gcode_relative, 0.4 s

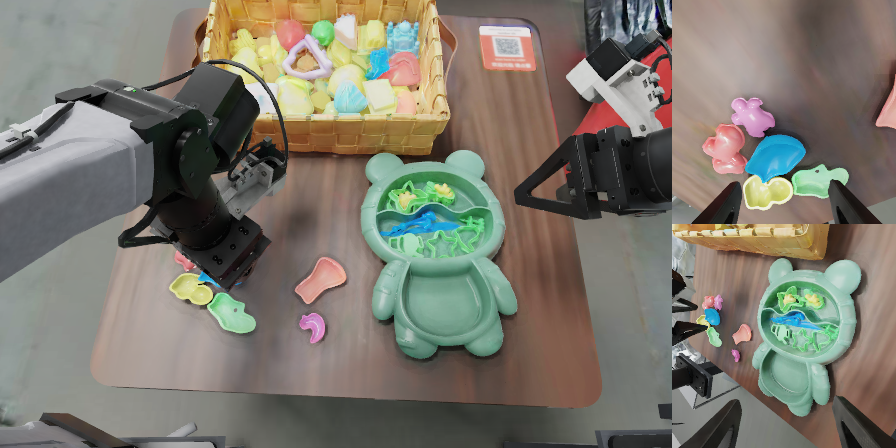R 249 -126 170, 20 56 -80, 24 -82 -52, 69. L 232 210 57, 0 -1 -100, -61 -79 1, 64. Camera 39 81 573, 41 0 -91, -1 -100 0

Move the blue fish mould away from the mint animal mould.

T1 G91 G1 X-1.1 Y0.3 Z0.0 A0.4 B0.0 C0.0 S69.9
T2 G91 G1 X0.2 Y0.3 Z0.4 A0.0 B0.0 C0.0 S66.5
